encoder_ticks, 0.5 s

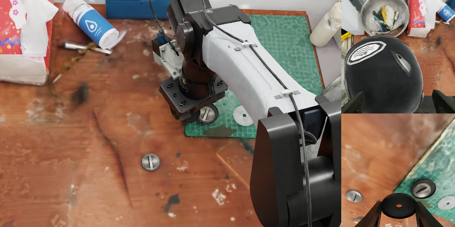R joints 14 116 91 -65 0 -16, 371 -135 62, 1 0 -100, 50 -86 0, 47. L joints 13 78 99 -83 5 12, 281 279 299, 47 2 -88, 1 -100 -2, 92. Camera 8 0 798, 43 -13 -89, -6 -99 11
2209,3362,3079,1311,2048,1865,47,2198,2935,3171,1103,2108,2181,92

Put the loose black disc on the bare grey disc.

2056,3338,3084,1283,2049,1690,33,2198,2935,3171,1103,2108,2181,92
